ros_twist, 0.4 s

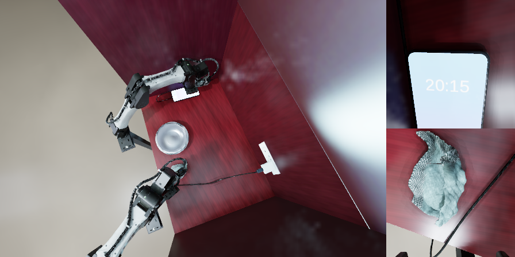R 181 -131 145, 24 6 -97, 30 -95 1, 66. L 465 314 62, 6 11 -99, -12 -99 -11, 0. Camera 309 -113 1025, 8 20 -98, 92 -38 0

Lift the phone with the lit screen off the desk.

right_twist: {linear: {x: 0.000, y: 0.000, z: 0.000}, angular: {x: 0.00, y: 0.00, z: 0.00}}
right_gripper: {position: 0.066}
left_twist: {linear: {x: 0.132, y: 0.002, z: -0.028}, angular: {x: 0.08, y: -0.18, z: -0.02}}
left_gripper: {position: 0.000}
